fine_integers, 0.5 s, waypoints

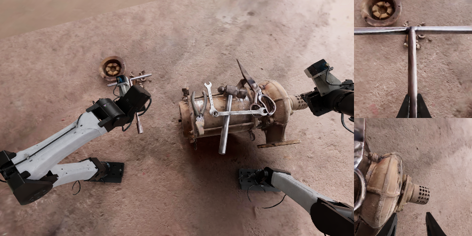R 305 -424 310, 56 -9 -82, 42 -83 37, 41. L 310 217 174, 59 17 -79, 29 -96 1, 11. Camera 82 3 774, 25 3 -97, 5 -100 -2
30470,-42352,30979,26704,7724,7860,4075,31047,21665,17410,-28658,-4308,-9829,1095

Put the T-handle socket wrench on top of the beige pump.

30461,-42352,30968,26697,7741,7857,4095,32411,14541,23998,-30218,-775,-12320,0
